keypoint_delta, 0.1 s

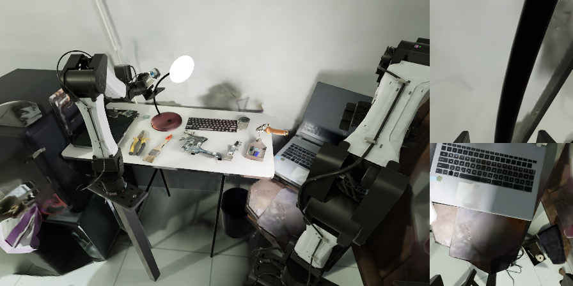R 373 351 439, 24 88 40, 87 -2 -49, 95. L -254 473 979, 60 20 77, 51 65 -57, 53. Camera 663, 0 65 76, 100 0 0

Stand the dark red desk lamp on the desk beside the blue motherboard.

R500500500496500502504500498 L481497474511517487488488512
